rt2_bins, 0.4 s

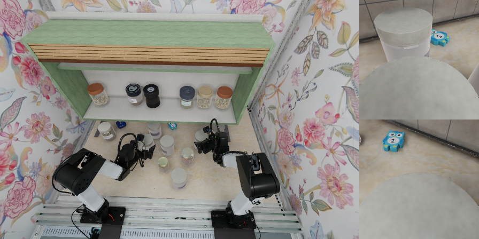R 396 -178 74, 72 47 -51, 54 -84 -1, 94. L 361 144 72, 86 -38 -35, -40 -92 0, 94. Camera -116 -58 891, 63 2 -78, 3 -100 0

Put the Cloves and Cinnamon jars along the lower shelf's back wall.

0 128 128 128 128 128 128 0 128 127 128 128 128 128 0
